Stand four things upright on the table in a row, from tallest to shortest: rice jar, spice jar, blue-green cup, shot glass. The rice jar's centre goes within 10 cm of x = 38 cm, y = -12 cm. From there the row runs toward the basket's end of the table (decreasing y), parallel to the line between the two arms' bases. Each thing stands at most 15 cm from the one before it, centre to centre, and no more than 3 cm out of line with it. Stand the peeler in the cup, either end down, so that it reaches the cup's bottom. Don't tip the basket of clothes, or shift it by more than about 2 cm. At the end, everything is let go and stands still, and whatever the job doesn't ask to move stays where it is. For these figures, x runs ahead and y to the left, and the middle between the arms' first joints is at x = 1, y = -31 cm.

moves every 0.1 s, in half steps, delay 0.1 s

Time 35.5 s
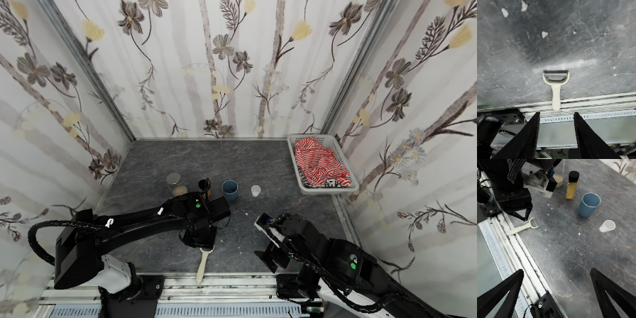C551 R522657294445576536555501583095 L470680293500598483599497486050

L484496486
L484496486
L484496488
L488496491
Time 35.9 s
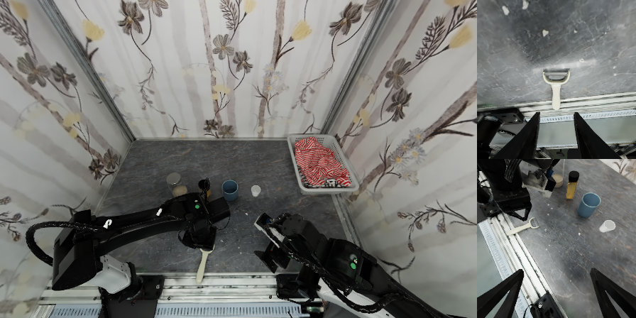C551 R522657294445576536555501583095 L469680292501599483599497487050

L489498494
L491500496
L492500498
L496502499
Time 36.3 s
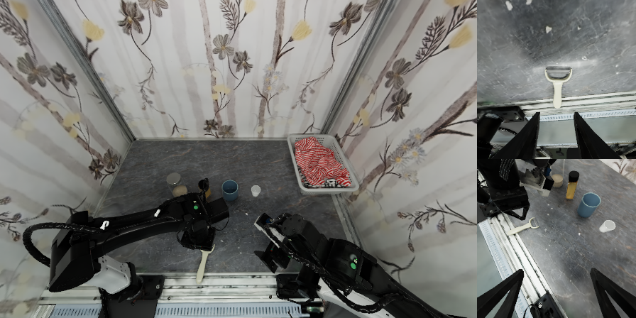C551 R522657294445576536555501583095 L468679291500598482599498488050

hold
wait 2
L521520508506500491500
L543538517510498482500
L540568506510500484500
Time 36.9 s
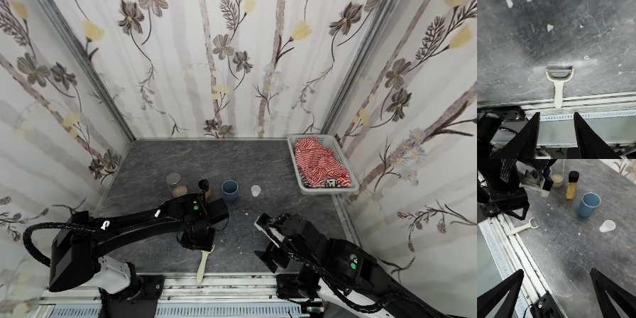C551 R522657294445576536555501583095 L468681291499598482599498488050

L531588498506502489500
L515594489503502497500
L505590487500502502500
L506568493500500500500
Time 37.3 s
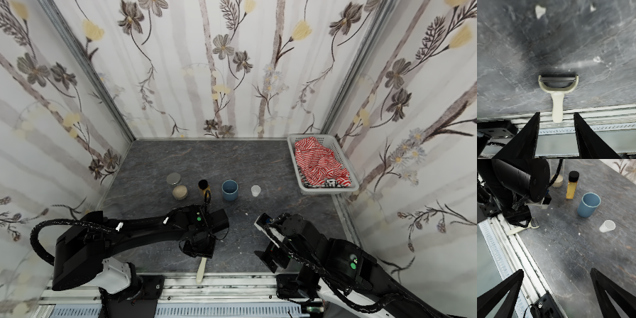C551 R522657294445576536555501583095 L468693288500598482599498487050

L507548497500500500500
L512530502
L513518505
L511514504
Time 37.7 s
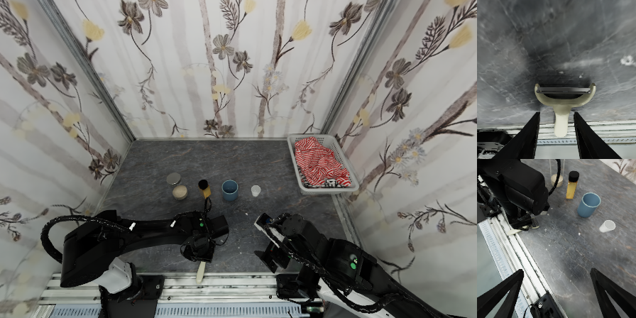C551 R522657294445576536555501583095 L467699287498598481599500486050

L509512504
L507512504
L508512502
L506512501500500500494
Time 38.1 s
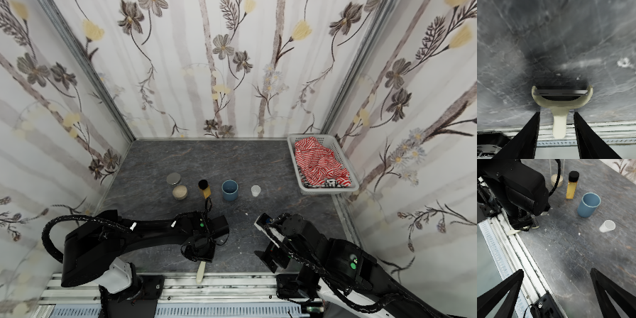C551 R522657294445576536555501583095 L467700287499598482599499486050

L504508501500500500494
L502504500500500500488
L502502500500500500488
L498502500500500500488
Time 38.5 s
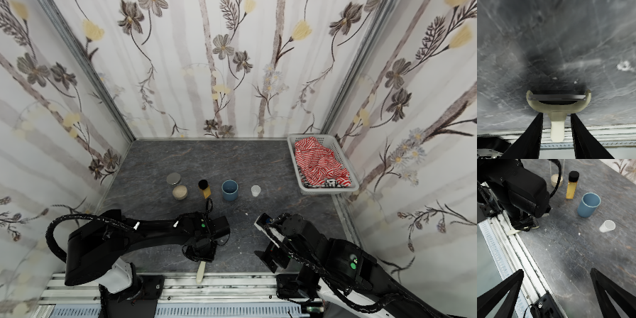C551 R522657294445576536555501583095 L468701287499598482599498486038

L498502500500500500488
L498502500500500500488
L498502500500500500488
L498502500500500500488
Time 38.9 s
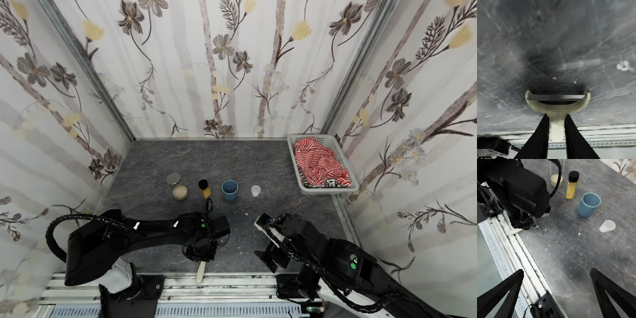C551 R522657294445576536555501583095 L468701287499598482599498486022

L498502500500500502488
L498502500500500500494
L480482496498504508494
L463464490497510516494
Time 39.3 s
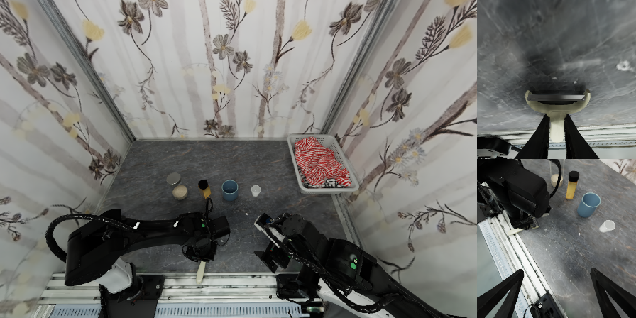C551 R522657294445576536555501583095 L468701287499598482599498486021

L491434531509516504504
L531404574523522487500
L570380623545528463500
L579372650559532453500
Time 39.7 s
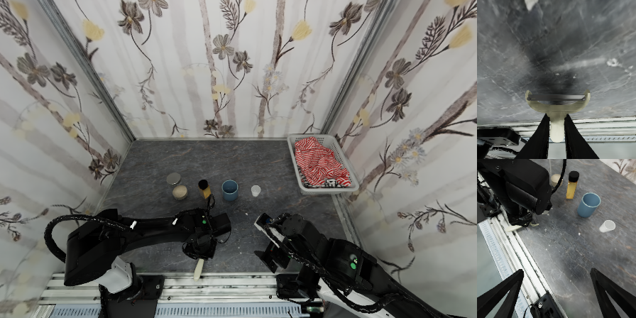C551 R522657294445576536555501583095 L469695291498599485598499480022

L567374655567534453500
L572374662573538454500
L579368668579538454500
L584358673584538452500
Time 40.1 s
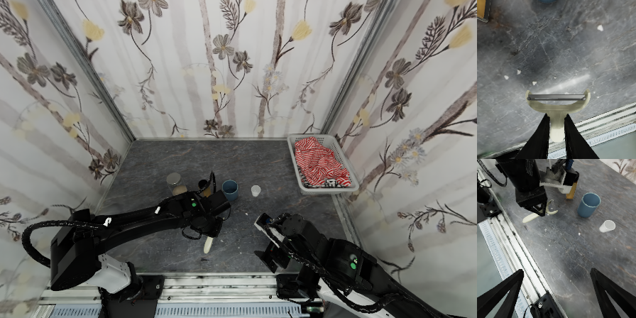C551 R522657294445576536555501583095 L478681311517598510593487466022

L585348676588538451500
L587338678592538452500
L581336675594536454500
L580334672595534459500
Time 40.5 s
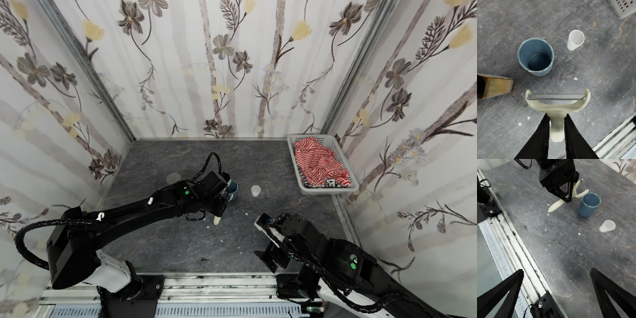C551 R522657294445576536555501583095 L487670333538586535583485447022

L567362664583526467500
L557388653569520474500
L549410635554514477500
L546416620545508479500
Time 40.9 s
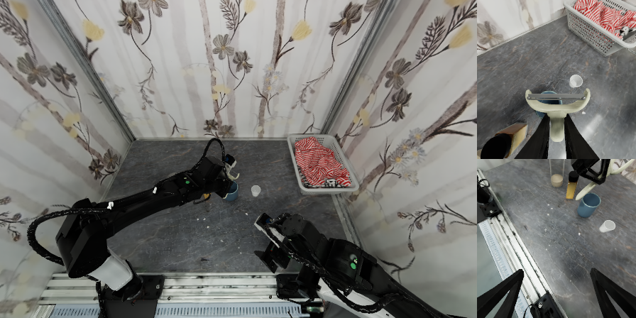C551 R522657294445576536555501583095 L493663354549570552577494436022

L538430582535508481500
L528444551528506483500
L520442531524506485500
L517440528521506486500
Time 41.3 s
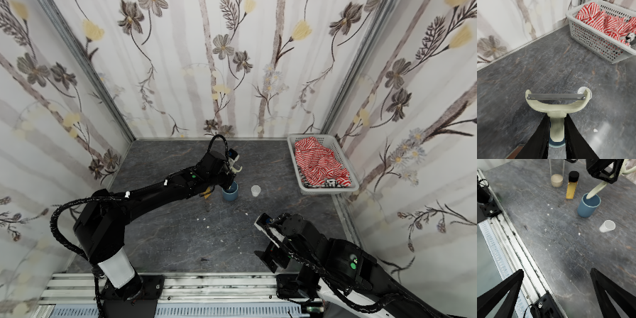C551 R522657294445576536555501583095 L495664363551565556576497435022

L515444526519504488500
L513446523519504488500
L513446525519504488500
L511446525519504488500
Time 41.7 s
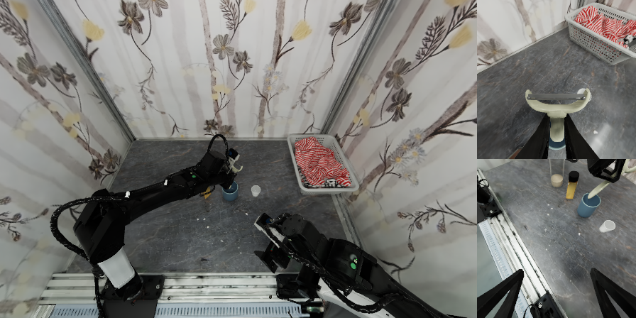C551 R522657294445576536555501583095 L496663363552565556575498434022

L510450522517502489500
L508456518514502491500
L508462510510502492500
L507470506508502493500
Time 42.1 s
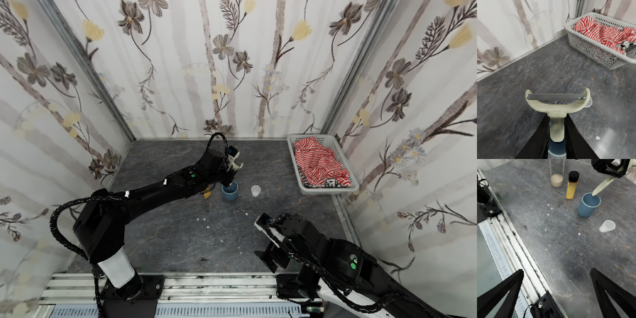C551 R522657294445576536555501583095 L496660365554560559574499433022

L505474505505500495500
L502478502
L500484502
L498492500
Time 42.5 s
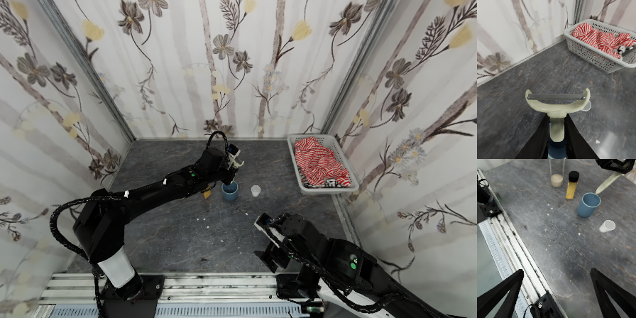C551 R522657294445576536555501583095 L498658366556557560574499432022

L498494498
L498494498
L498494498
L498494498
hold
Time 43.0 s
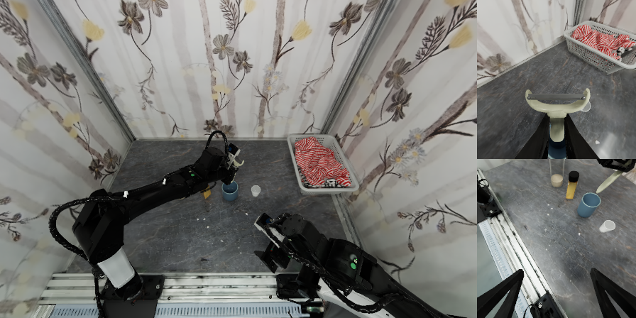C551 R522657294445576536555501583095 L498657366556557560574499432022

hold
L498504500
L498504500
L498504500
L498504500
L498504500
L498504500
L498504500
L505504505505500497500
L510502510510500490500
L508528510510500490500
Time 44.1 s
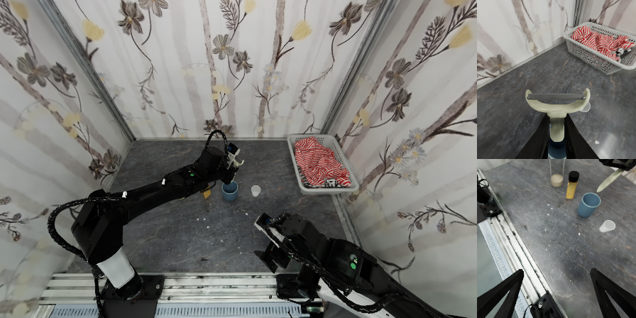C551 R522657294445576536555501583095 L498656367557556561574499432022

L505562503508500493500
L497596495500500500500
L493612492
L493616492495500505500
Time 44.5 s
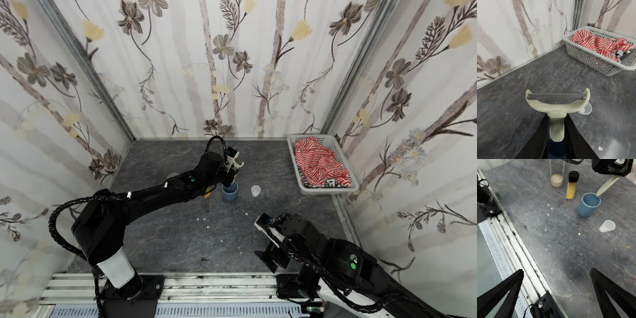C551 R522657294445576536555501583095 L498661366559551563573499432022

L492618490492500507500
L491600492492500507500
L492584490495500505500
L493564492495500505500
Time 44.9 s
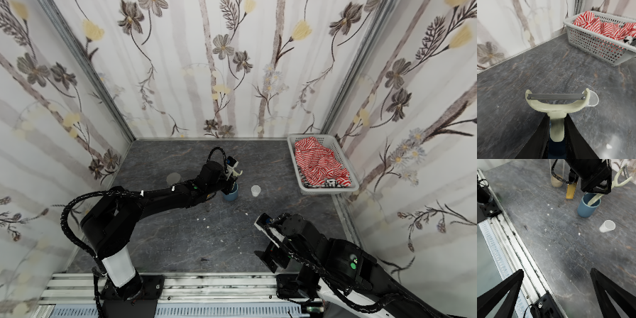C551 R522657294445576536555501583095 L497672365557555561573499432022

L495550495
L495544497
L495544497
L495544495
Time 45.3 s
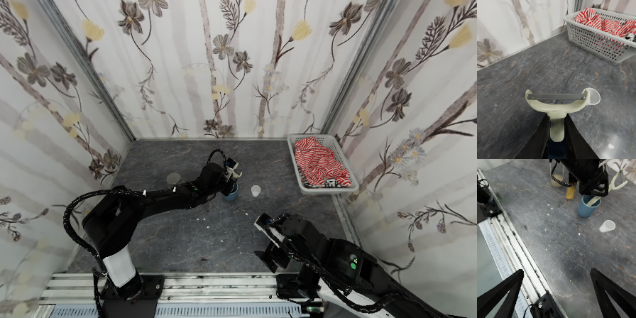C551 R522657294445576536555501583095 L496675364557555561573499432022

L495544495
L495542495495500505500
L495530497
L498510500
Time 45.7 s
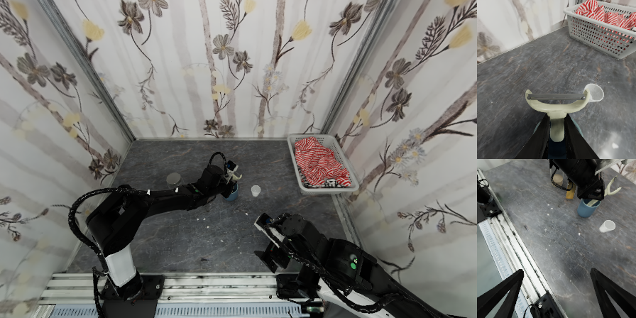C551 R522657294445576536555501583095 L496680364556557560573498432022

hold
L500494502
hold
hold
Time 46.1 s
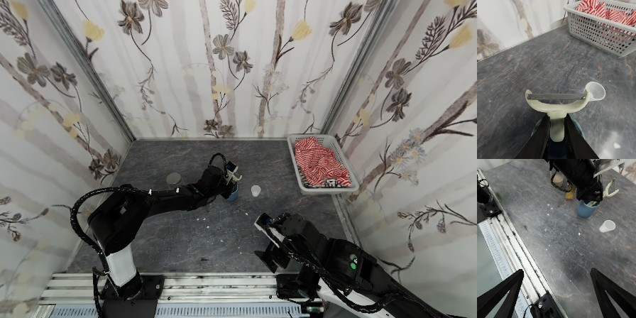C551 R522657294445576536555501583095 L496680364556557560573498432022

hold
L500498500502500500523
L500498500500500500523
L500498498500500500515
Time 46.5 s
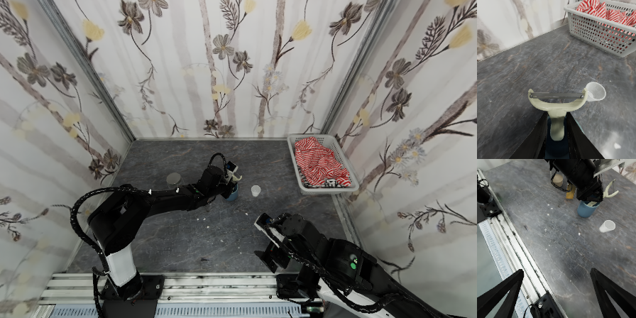C551 R522657294445576536555501583095 L496680364556557560573498432035

hold
hold
hold
L498502498
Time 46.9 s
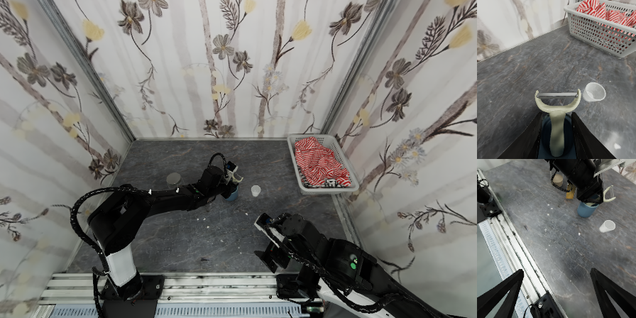C551 R522657294445576536555501583095 L496680364556557560573498432043

L497504495
L485502483495500503500
L474496470492500507500
L443490433485500513500
L414484404480498518500
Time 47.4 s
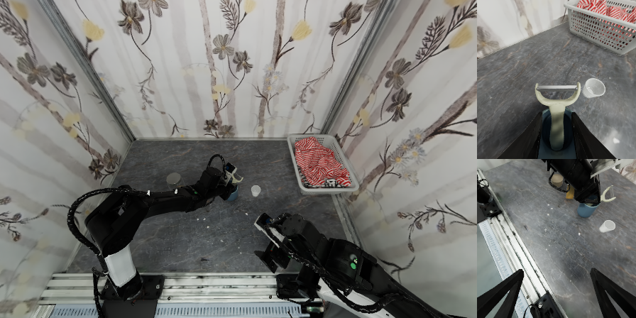C551 R522657294445576536555501583095 L493681361555559559573498432043

L409462399477498522500
L417448409475498521500
L437440429477498520500
L446444437477498520500
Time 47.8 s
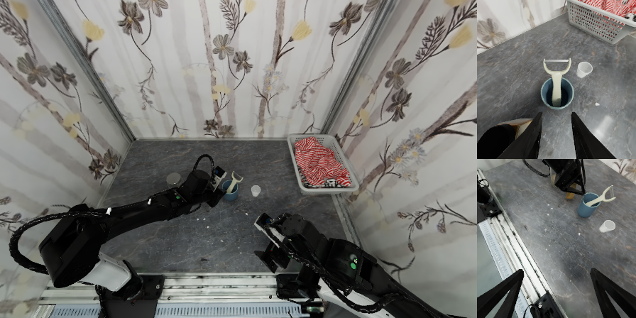C551 R522657294445576536555501583095 L483673349552565555574499433043

L463440455483498515500
L474434468490498510500
L481444475495498505500
L486454481
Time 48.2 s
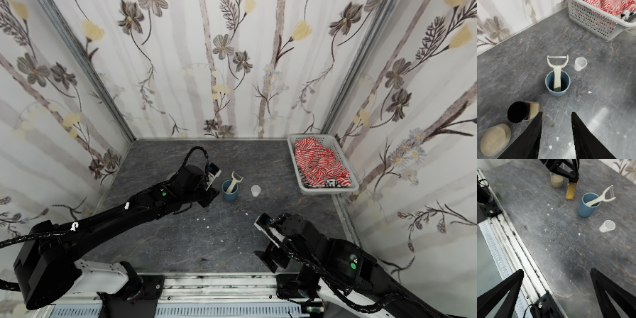C551 R522657294445576536555501583095 L477663343548571552574499433043

L489472485
L496480491
L497484493
L499484496
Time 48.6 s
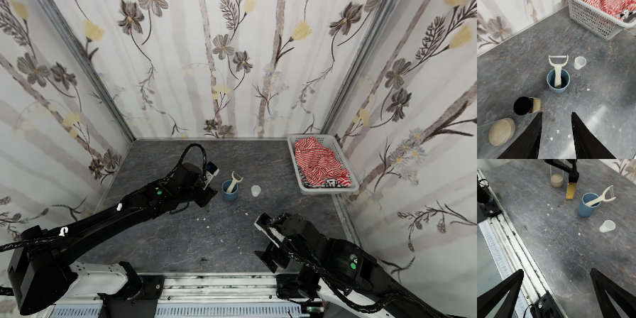C551 R522657294445576536555501583095 L475660341546573551575499433043

L500480498
L500480498
L502480498
L500488498
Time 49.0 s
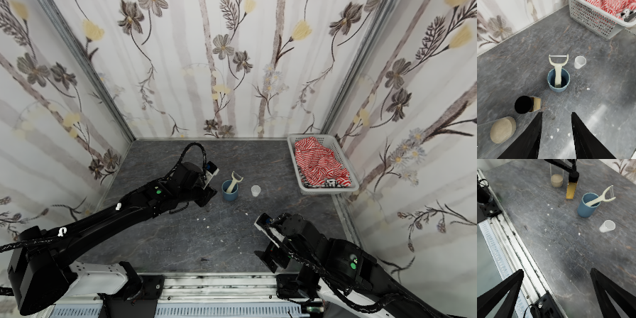C551 R522657294445576536555501583095 L475658341546573551575499434043

L500496498
hold
hold
hold
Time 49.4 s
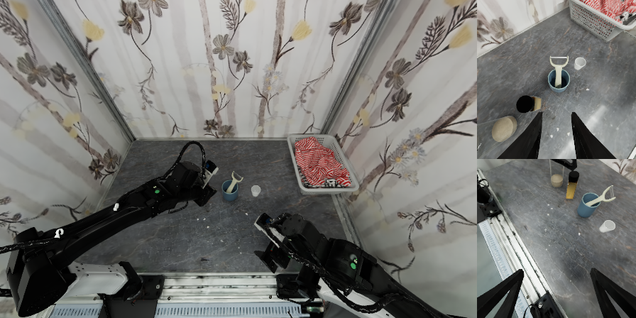C551 R522657294445576536555501583095 L475657341545573551575499434043

hold
hold
hold
hold
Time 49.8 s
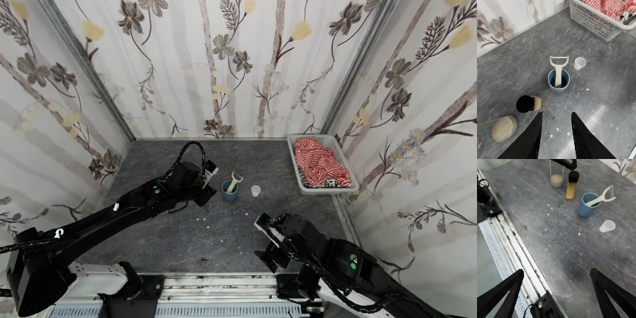C551 R522657294445576536555501583095 L475657341545573551575499434043

hold
hold
hold
hold
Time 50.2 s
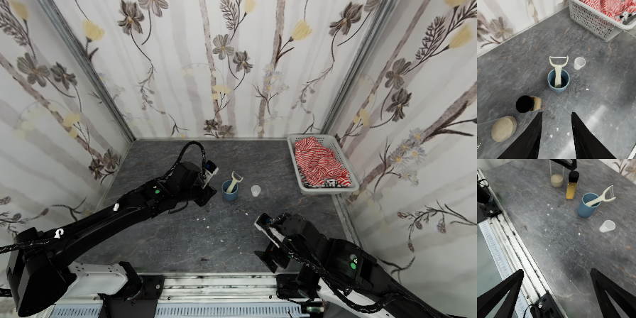C551 R522657294445576536555501583095 L475657340545573551575499434043

hold
hold
hold
hold
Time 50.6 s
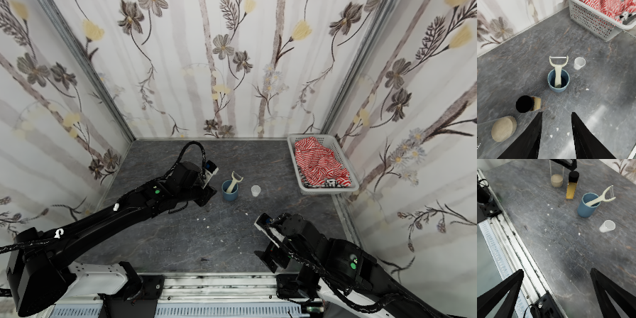C551 R522657294445576536555501583095 L475657340545573551575499434043

done
